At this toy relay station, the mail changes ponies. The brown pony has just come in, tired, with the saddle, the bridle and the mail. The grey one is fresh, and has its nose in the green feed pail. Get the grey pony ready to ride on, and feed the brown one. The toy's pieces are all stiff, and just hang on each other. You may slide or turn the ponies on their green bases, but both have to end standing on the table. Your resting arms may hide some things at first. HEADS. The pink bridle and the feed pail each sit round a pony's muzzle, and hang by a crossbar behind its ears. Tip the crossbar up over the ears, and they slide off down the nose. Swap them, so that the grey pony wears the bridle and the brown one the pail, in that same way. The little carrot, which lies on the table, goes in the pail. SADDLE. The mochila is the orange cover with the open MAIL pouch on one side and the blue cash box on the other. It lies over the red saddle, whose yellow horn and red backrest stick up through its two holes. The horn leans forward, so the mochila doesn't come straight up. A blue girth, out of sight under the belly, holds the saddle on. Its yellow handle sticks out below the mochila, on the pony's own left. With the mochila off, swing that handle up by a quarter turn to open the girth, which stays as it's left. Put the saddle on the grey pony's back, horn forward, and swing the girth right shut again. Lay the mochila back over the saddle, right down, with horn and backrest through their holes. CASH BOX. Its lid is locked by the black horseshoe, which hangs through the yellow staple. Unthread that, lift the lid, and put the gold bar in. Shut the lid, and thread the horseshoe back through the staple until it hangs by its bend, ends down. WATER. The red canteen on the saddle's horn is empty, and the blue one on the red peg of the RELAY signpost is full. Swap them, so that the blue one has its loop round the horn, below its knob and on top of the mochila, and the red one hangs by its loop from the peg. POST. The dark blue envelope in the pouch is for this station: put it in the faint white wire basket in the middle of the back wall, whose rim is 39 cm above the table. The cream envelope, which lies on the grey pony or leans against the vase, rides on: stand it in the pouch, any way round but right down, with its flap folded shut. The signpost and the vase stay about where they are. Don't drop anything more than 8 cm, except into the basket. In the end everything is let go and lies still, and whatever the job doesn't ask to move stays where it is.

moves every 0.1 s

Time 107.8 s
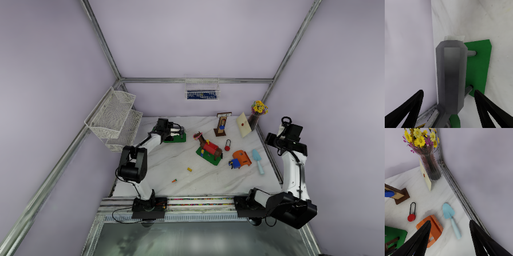C551 R627659358530572563590501457066 L465691401522568570501572430090

L503512503498502498500
L502512502498501498500
L502512502498501498500
L502513502498501498500
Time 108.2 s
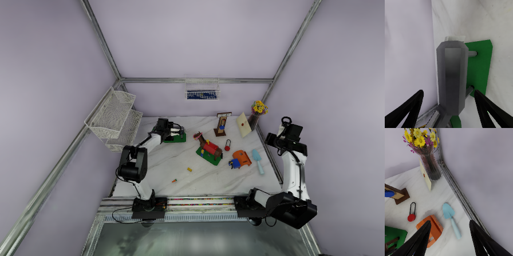C551 R627659358530572563590501457066 L466691401523568570501572431090

L502512501497501498500
L501508500
L501503499
hold
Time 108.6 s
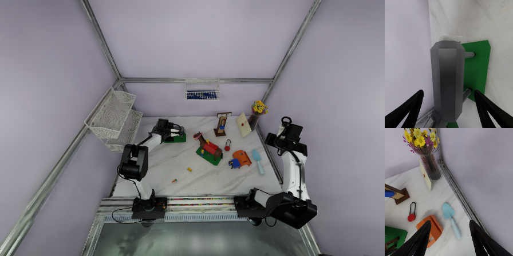C551 R627659358530572563590501457066 L466694401524569568501570429090

hold
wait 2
L503505505501500499500
L506509510
L508512513
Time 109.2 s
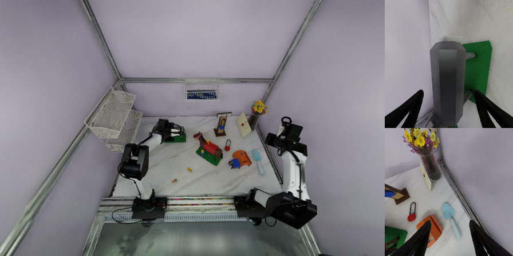C551 R627659358530572563590501457066 L466696403524569569501570429090

L508509510
L506505509
L505503509
L506504510
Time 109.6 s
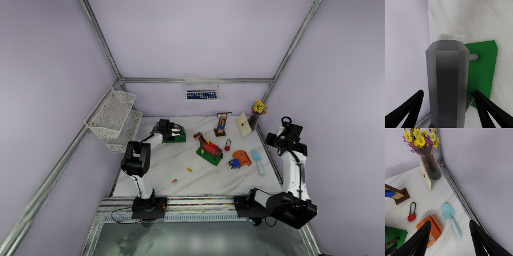C551 R627659358530572563590501457066 L467698405525568569502571429090

L505506509
L505507507
L505504506
L503502504
